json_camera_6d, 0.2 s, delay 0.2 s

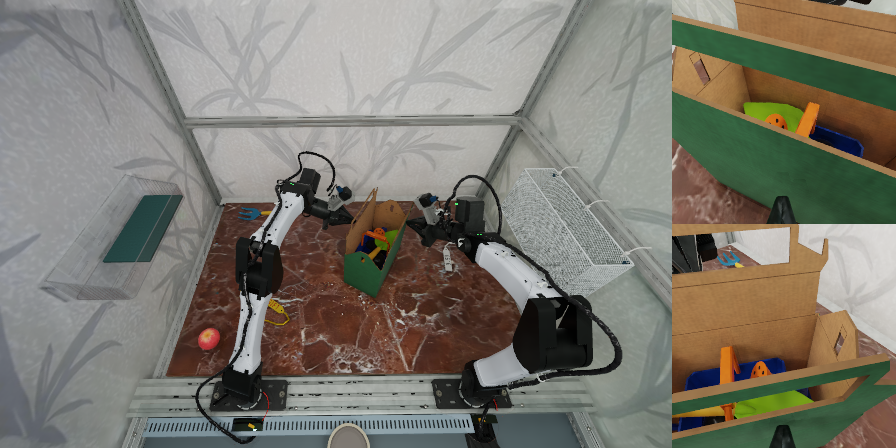R 229 -1 854, -68 -18 71, 65 -59 48, 0. L 53 -10 889, 90 32 28, -7 75 -65, 0. Camera 882, -1 -65 -76
{"right": {"position": [0.229, -0.001, 0.854], "rotation": [-0.333, -0.789, -0.516, 0.653, -0.588, 0.478], "gripper": 0.000}, "left": {"position": [0.053, -0.010, 0.889], "rotation": [0.423, -0.570, -0.704, -0.069, 0.755, -0.653], "gripper": 0.000}}

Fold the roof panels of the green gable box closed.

{"right": {"position": [0.229, -0.001, 0.854], "rotation": [-0.331, -0.792, -0.514, 0.653, -0.585, 0.481], "gripper": 0.000}, "left": {"position": [0.053, -0.015, 0.872], "rotation": [0.417, -0.569, -0.709, -0.074, 0.756, -0.651], "gripper": 0.000}}
